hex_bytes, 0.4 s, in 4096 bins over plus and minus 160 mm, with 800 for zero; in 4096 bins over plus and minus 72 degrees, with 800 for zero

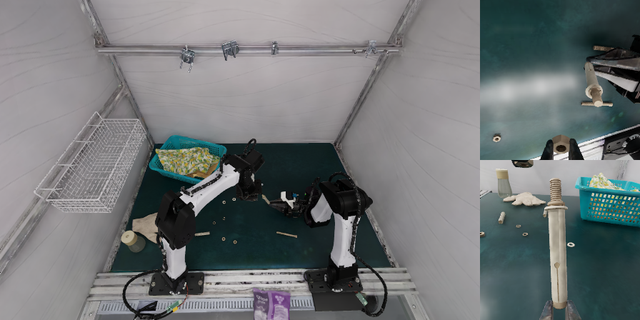R 151 824 433, -99 10 14, 14 -7 99, 10. L 65 724 405, 33 94 2, 94 -33 1, 12. Camera 882, 0 76 65, 100 -1 0

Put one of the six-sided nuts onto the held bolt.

800800800800800800FFF8898918607D28107C8FFF
